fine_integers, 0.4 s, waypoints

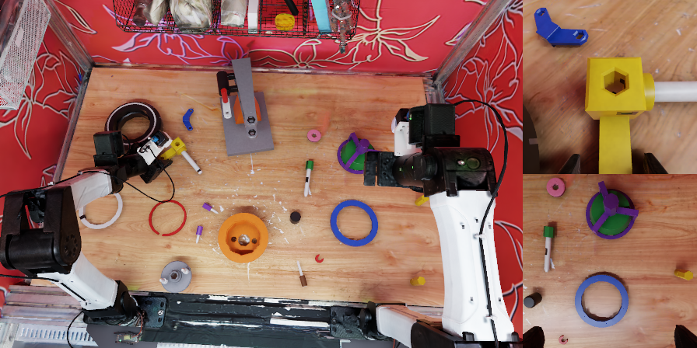R 306 -293 248, 37 0 -93, 0 -100 0, 93. L 420 275 18, 58 -42 -70, -70 -69 -17, 43. Camera 24 -38 890, 38 2 -93, 5 -100 -1
30562,-29258,24848,30841,27,5940,9340,41981,27473,1766,25134,-11561,11386,4264

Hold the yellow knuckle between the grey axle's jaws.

30562,-29258,24846,30842,27,5933,9340,41997,27438,2058,25149,-11609,11374,0
